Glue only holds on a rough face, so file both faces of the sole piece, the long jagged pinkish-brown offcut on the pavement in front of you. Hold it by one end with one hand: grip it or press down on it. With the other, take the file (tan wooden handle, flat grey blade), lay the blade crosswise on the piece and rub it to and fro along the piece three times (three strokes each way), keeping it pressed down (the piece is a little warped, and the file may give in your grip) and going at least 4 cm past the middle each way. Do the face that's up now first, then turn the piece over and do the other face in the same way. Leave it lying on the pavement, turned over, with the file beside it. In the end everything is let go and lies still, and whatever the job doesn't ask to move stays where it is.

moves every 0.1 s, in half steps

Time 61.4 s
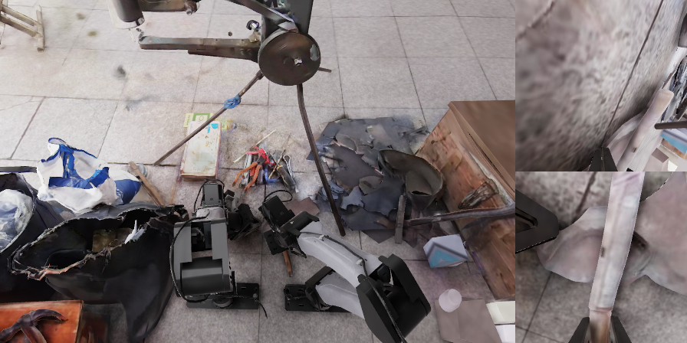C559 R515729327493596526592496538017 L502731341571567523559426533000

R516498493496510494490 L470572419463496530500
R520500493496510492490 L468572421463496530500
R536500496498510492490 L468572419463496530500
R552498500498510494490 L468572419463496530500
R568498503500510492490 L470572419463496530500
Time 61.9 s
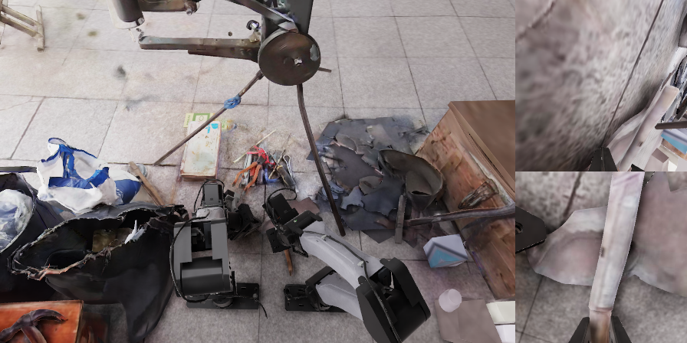C559 R519729328493596527594497533017 L502731341571567523559426533000

R572502501500506492490 L470572419463496530500
R562502501500498494490 L468572419463496530500
R556504501500496496490 L470572419463496530500
R562508503500496494490 L468572419463496530500
R570508503500498490490 L468572419463496530500
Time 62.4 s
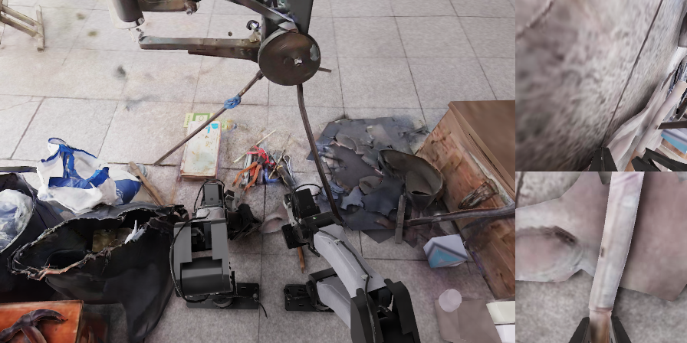C559 R528728331489596527595502530017 L502730341571567523559426533000

R578510504499502484490 L468574419463496530500
R580508502501502482490 L468574419463496530500
R562508497499500480490 L468574419463496530500
R552508498499498482490 L468574419463496530500
R546508498497498484490 L468574419463496530500
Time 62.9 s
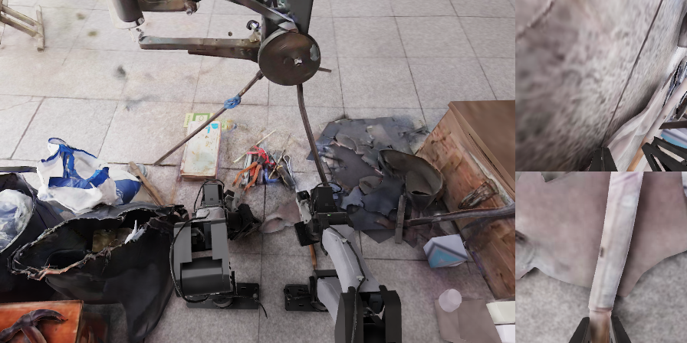C559 R537729332491595529596500529017 L502730341571567523559426533000

R542508496497500486490 L468574419463496530500
R538508496497500486490 L468574419463496530500
R534504496495500488490 L468572421463496530500
R530506497495500488490 L470572421463496530500
R526504497495500488490 L468572421463496530500
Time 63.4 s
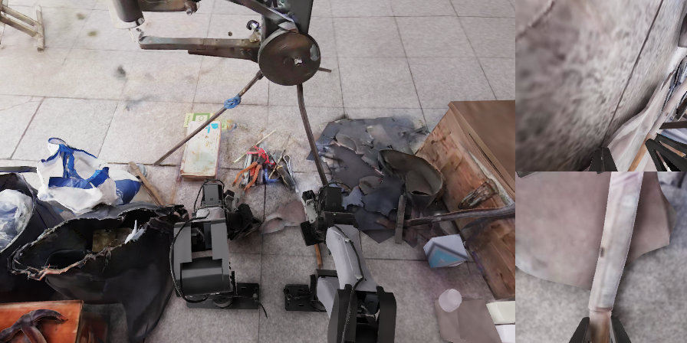C559 R540729333492595529596499528017 L502731341571567523559426533000

R514502495496498490490 L468572421463496530500
R508500492496494494490 L468572421463496530500
R504500490496492496490 L470572421463496530500
R497502488494490498490 L468572421463496530500
R493504484492488500490 L468572421463496530500
R495504484492488500490 L468572421463496530500
R495504484492492500490 L468572421463496530500
R495504486492494500490 L468572421463496530500
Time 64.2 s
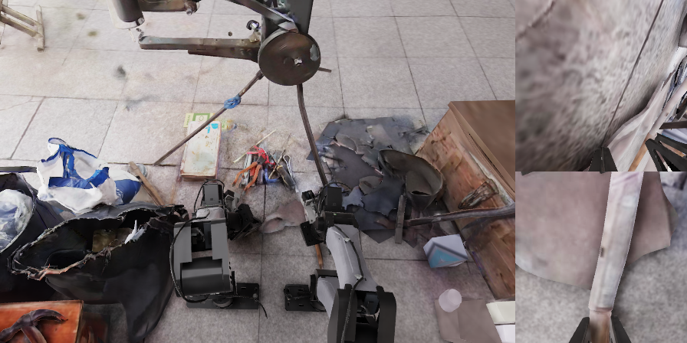C559 R541729333492595529595499530017 L502731341571567523559426533000

R495504486492494500490 L468572421463496530500
R500500500500500500490 L468572421463496530500
L468572421463496530500
L468572421463496530500
L468572421463496530500
L468572421463496530500
L468572421463496530500
L468572421463496530500
L468572421463496530500
L468572421463496530500
L468572421463496530500
L468572421463496530500
L470572421463496530500
R500486498 L479548435471498519500
R500472498 L490524448478498511500
R500472500 L500502460486502501500
R500474502 L511480473494504492500
R498466504500484498490 L511478477494504492500
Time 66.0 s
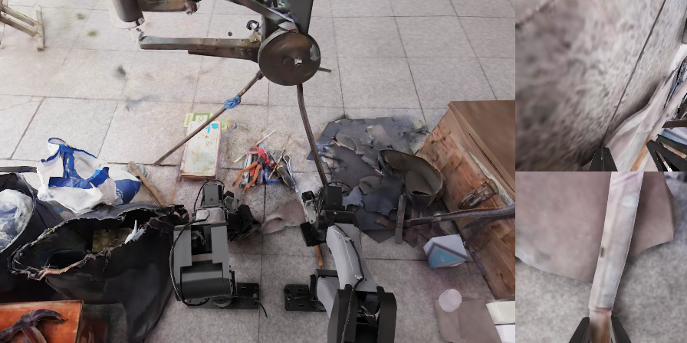C559 R540728331492596526595499531017 L501730339570568522559427535000

R496454506500470496490 L509478484498502492500
R494448504500458494490 L507478488498502492500
R492456494496452496490 L507480486498502492500
R489466482492448498490 L505480488498502494500
R489472476490446498490 L506478490500502494500
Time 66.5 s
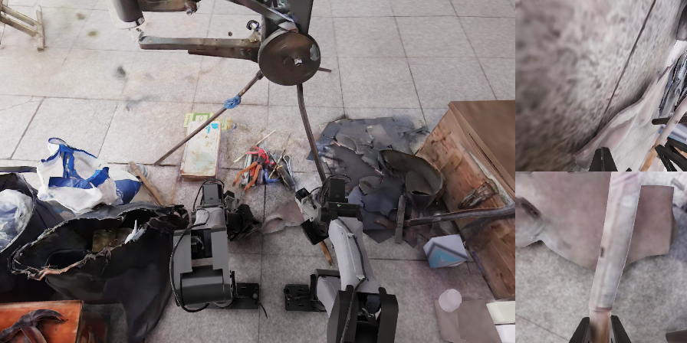C559 R540722332490597523585496553017 L502728339571567521559427535000

R487474477492444500490 L506478490500502494500
R487474477494444502490 L506478490500502494500
R485478477494444504490 L506478490498502494500
R485478475494442504490 L506478490498502494500
R483482475496442506490 L506478490498502494500
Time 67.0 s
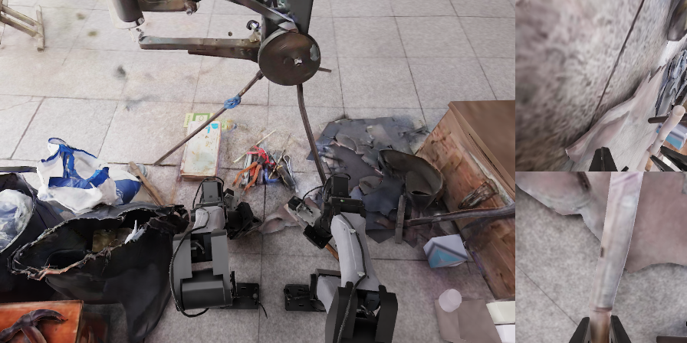C559 R539720328485598515563498578017 L502726340571567521559427535000

R481484475496442506490 L505480488500502494500
R479488477496442508490 L508480490500502494500
R479490477496444510490 L508480490500502494500
R477494479498444510490 L508478492498502494500
R477496481499444512490 L506478490498502494500
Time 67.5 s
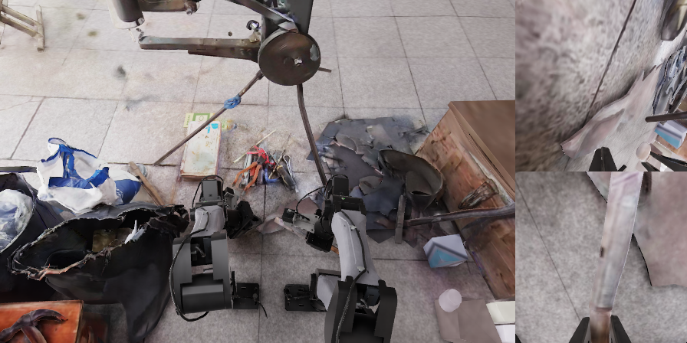C559 R537721324480598508534499594017 L502724340571567521559427535000

R475502481499444512490 L506478490498502494500
R471508481497444514490 L507478488498502494500
R469514481497444514490 L507480486498504494500
R467520483497444514490 L507480486500504494500
R465526490499448514490 L507484484500504494500
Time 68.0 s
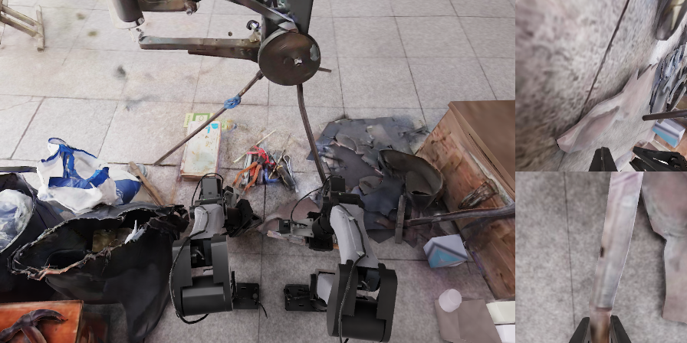C559 R535724323475597499502502600017 L502722340571567521559427535000

R468526495501456514490 L509486482500504494500
R472522499503464512490 L507488484500504494500
R474516499503470512490 L507490482500504494500
R478516497500480510490 L507492484500504494500
R482516493498488510490 L507492484500504494500
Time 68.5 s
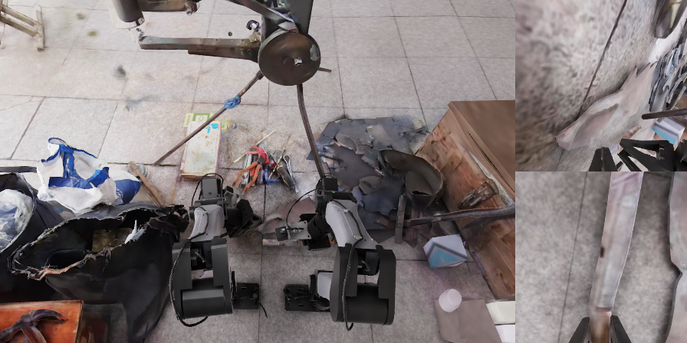C559 R532728324473596495483500599017 L502722340571567521559427535000

R486518491496494508490 L507492484500504494500
R486516491496496508490 L507492484500504494500
R488510493496496508490 L507492484500504494500
R488510491496496508490 L507492484500504494500
R488508491498496508490 L505494486
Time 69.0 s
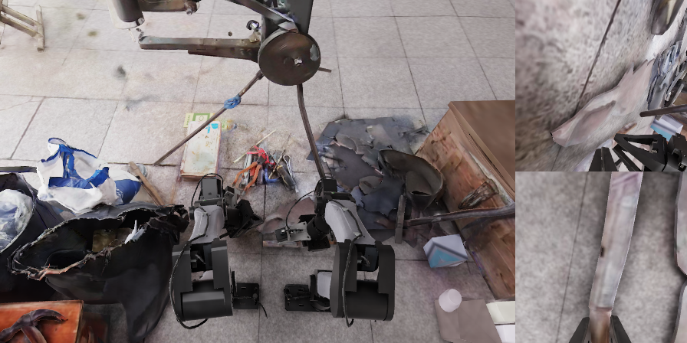C559 R532730323473596495482500598017 L502721339572566521558426534000

R488508493498498508490 L504498490
R488508493498498508490 L504502492
R488506493498498508490 L502502492
R488506493496496508490 L502504494
R486504491496496508490 L500504494
R486504493496496508490 L502504494
R488504493498498508490 L500504494
R488504493498498508490 L500504494
R488504493498498508490 L500504496
R488504493498498508490 L502504494
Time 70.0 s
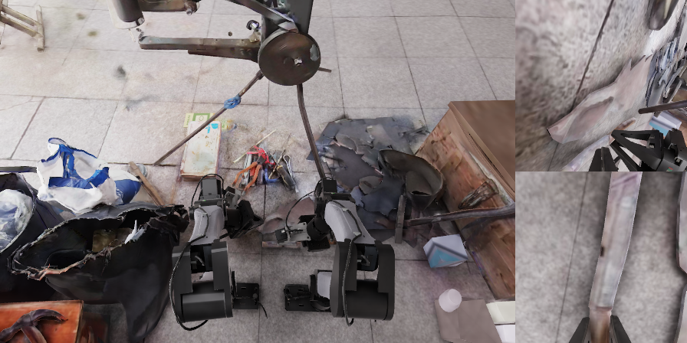C559 R532730323473596495481500598017 L503720338573565520557425534000

R488504493498498508490 L502504494
R488502493498498506490 L500504496
R488502493496498506490 L500504496
R488502493496498508490 L500504496
R488502493498498508490 L500504496
R488502493498498506490 L500504496
R488502493496498506490 L500504494
R488502493496498508490 L500504494
R488502493498498508490 L500504494
R488502493498498506490 L502504494
R488502493496498506490 L502504494
R488502493496498506490 L500504494
R488502493498498506522 L500504496
R488502493498498506522 L500504496
R488502493496498506518 L500504494
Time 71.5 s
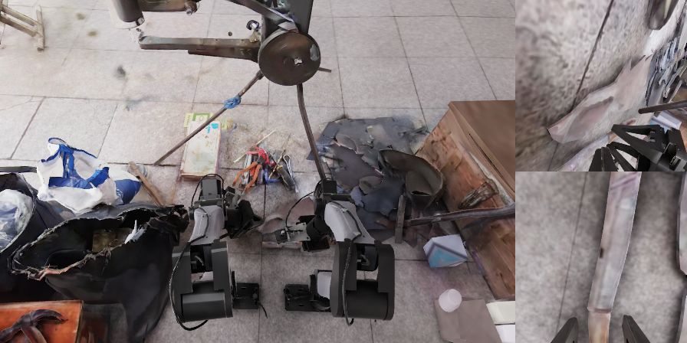C559 R531731324472596495481499598037 L503720338573565520557425534000

R490500490496498506500 L500504494
R492498490496498504500 L502504494
R491498488494498504500 L502504494
R491478488494498504500 L500504496
R491458488494498504500 L500504496
R490432500496510506500 L500504496
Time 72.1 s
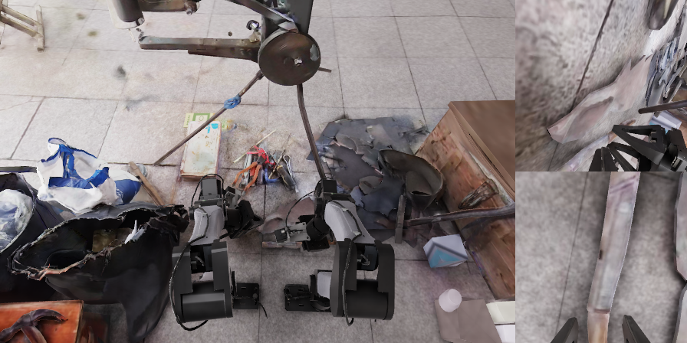C559 R531729324471596496481499598037 L503720338573565520557425534000

R489408513498520508500 L500504496
R487406513498526510500 L500504496
R486406509493532514500 L498498494502506508540
R484406505491538516500 L496492492507514518540
R484414503491536514500 L492488494509516522540
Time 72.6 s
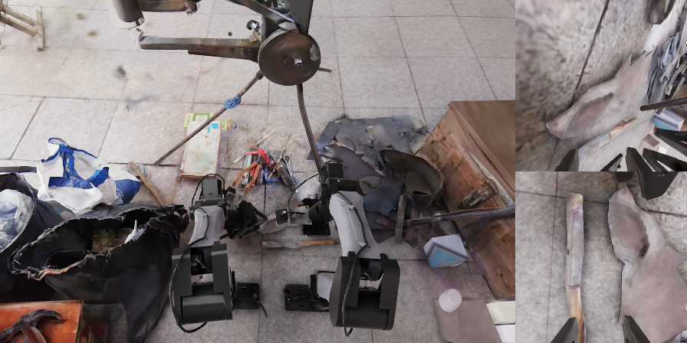C559 R530714331467594505494493600037 L503719337572567518560426531043

R482410505491538516500 L490488500511522528540
R482408507491540518500 L490496498511526530540
R484416505493536518500 L490502496509524528522
R482414507493538520540 L490506494507526528506
R480410507491540522540 L490508496507528530500
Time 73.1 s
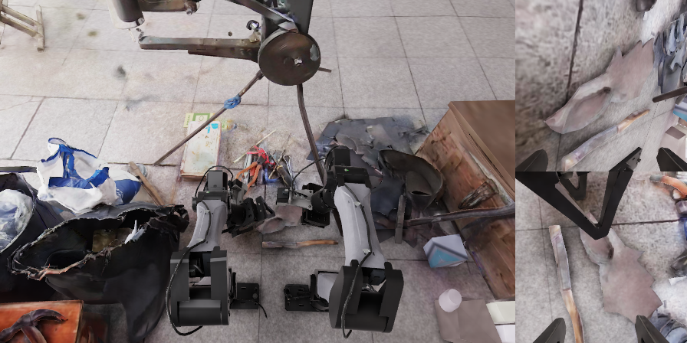C559 R528700337461591512514493599067 L503716337566574513572432514087

R482416507493536520534 L490508498507524528500
R480414509493536522515 L490510498507526528500
R480412507489538525507 L490512498507528530500
R482422507491534522500 L490510500505526526500
R480420511489536525500 L490512502507528528500
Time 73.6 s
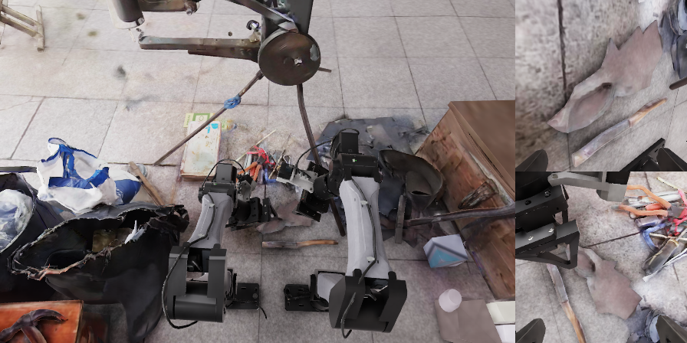C559 R526685342455587523533493594091 L504716337559581507581441497087

R478420511487536529500 L490514500507530530500
R482428509487532525500 L490512500507526526500
R478422511489532529500 L490512502507528526500
R479420513487534531500 L488512503507530528500
R480430511487530529500 L490512502505526526500
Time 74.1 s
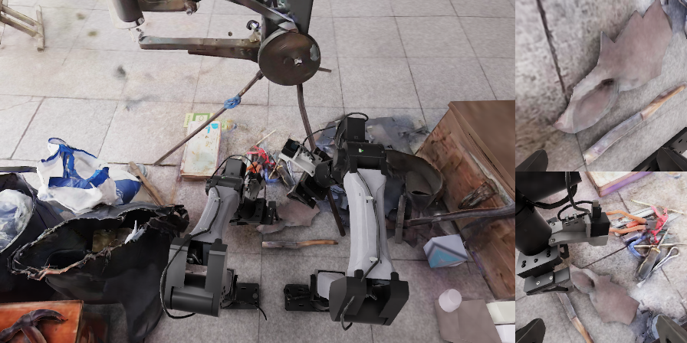C559 R523672347449581530550500586091 L505716337550586502584451478087

R479424513487530531500 L490512502507528526500
R475420513486532535500 L490514502507530528500
R478430511489526529500 L490514504507526524500
R474424511487526533500 L490514506507530526500
R473420513486528537500 L488514507509532528500
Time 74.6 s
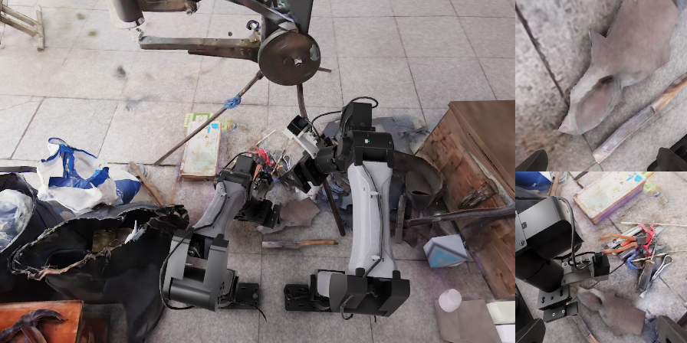C559 R521660351443574536563511577091 L506717337542591498583461460087

R476430511487522531500 L490512506507528524500
R472426511488522535500 L488512507507530526500
R470420511484522539500 L488514507509534528500
R472432509487518533500 L490512504507526524500
R470428507486518537500 L490514506507530526500
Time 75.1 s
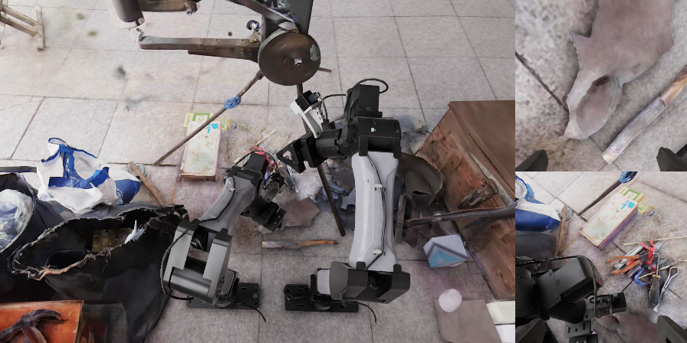C559 R518648356436565541570526567091 L507717337532595496576471442087

R466424508484518541500 L488514507507532528500
R461408514482518547500 L492516510509540530500
R459406516480516549500 L490516510511542532500
R457410512478514551500 L490518510511544532500
R456414510478512551500 L489518513511544532500
